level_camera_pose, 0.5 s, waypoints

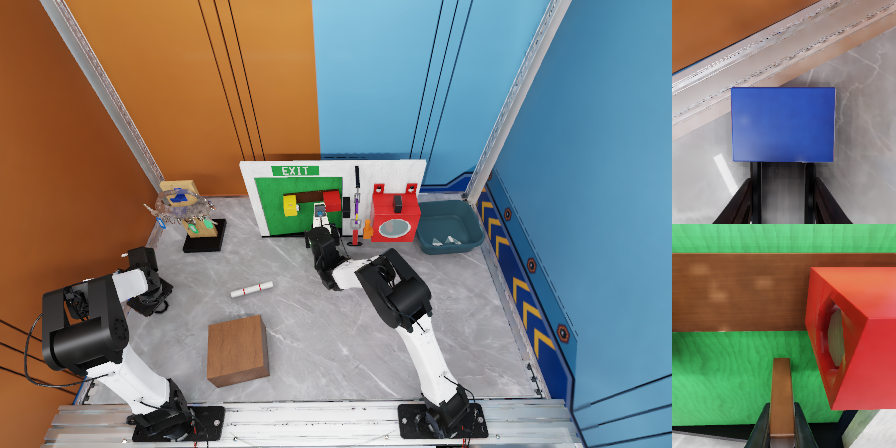R -58 768 656, -9 16 98, 100 0 10, 15. L -554 873 430, -41 89 20, 44 0 90, 43. Camera 888, -1 77 64, 100 1 0
R486692414491516598600500510015 L361718358459589520544500590043

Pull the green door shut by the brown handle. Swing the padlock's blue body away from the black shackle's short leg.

R484692408500517599600501500007 L366708357459589520544500590036
